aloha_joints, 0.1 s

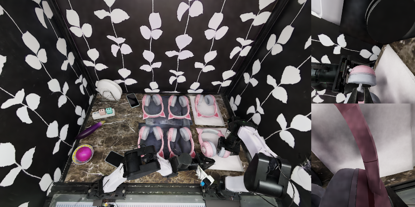R joints -13 80 54 -69 2 10, 194 -356 98, -10 -2 -100, -39 -92 5, 58. L joints -75 127 61 63 8 77, 123 -254 132, 12 -99 -5, -24 2 -97, 10. Camera -109 58 897, 64 -1 -77, 0 -100 2
[-1.309, 2.223, 1.070, 1.100, 0.133, 1.353, 0.11, -0.224, 1.403, 0.950, -1.212, 0.043, 0.173, 0.63]

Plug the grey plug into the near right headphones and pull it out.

[-1.301, 2.229, 1.069, 1.102, 0.132, 1.354, 0.00, -0.224, 1.403, 0.950, -1.212, 0.043, 0.173, 0.18]
